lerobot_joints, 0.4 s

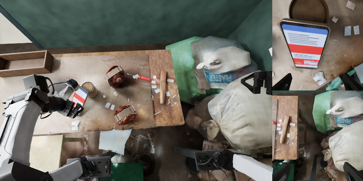R joints -12 77 98 -83 -7 -11, 280 -347 321, 48 2 -88, 2 -100 -2, 95. L joints 20 88 62 -57 15 50, 285 369 112, 21 -19 -96, -52 -85 6, 91. Camera 113 78 727, 35 -2 -94, -5 -100 0
{"right_j1.pos": -11.6, "right_j2.pos": 76.8, "right_j3.pos": 97.6, "right_j4.pos": -82.9, "right_j5.pos": -6.6, "right_j6.pos": -11.0, "right_grip.pos": 100, "left_j1.pos": 20.4, "left_j2.pos": 87.9, "left_j3.pos": 62.3, "left_j4.pos": -57.1, "left_j5.pos": 15.0, "left_j6.pos": 50.1, "left_grip.pos": 97}

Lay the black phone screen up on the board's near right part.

{"right_j1.pos": -11.6, "right_j2.pos": 76.8, "right_j3.pos": 97.6, "right_j4.pos": -82.9, "right_j5.pos": -6.6, "right_j6.pos": -11.0, "right_grip.pos": 100, "left_j1.pos": 24.2, "left_j2.pos": 89.4, "left_j3.pos": 63.5, "left_j4.pos": -54.4, "left_j5.pos": 19.6, "left_j6.pos": 59.6, "left_grip.pos": 97}
